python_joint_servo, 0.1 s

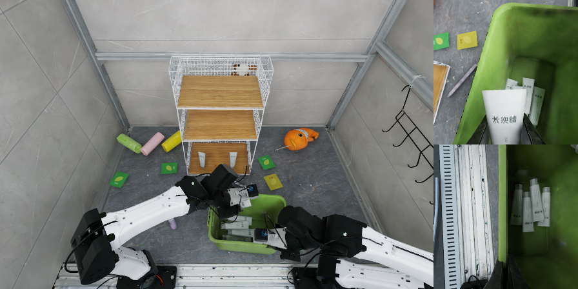R joints 66 48 46 -58 -6 -19, 70 -105 160, 11 50 -86, 99 -8 8, 3. L joints -54 81 65 -38 11 25, 192 -12 182, 19 -58 -79, -98 -16 -11, 31. Camera -129 59 883, 65 1 -76, 1 -100 0
right.servo_j([1.145, 0.834, 0.800, -1.011, -0.102, -0.340])
right.gripper.move(0.003)
left.servo_j([-0.943, 1.411, 1.126, -0.663, 0.190, 0.444])
left.gripper.move(0.031)

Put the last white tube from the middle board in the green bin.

right.gripper.move(0.000)
left.servo_j([-0.934, 1.459, 1.150, -0.750, 0.283, 0.518])
left.gripper.move(0.000)
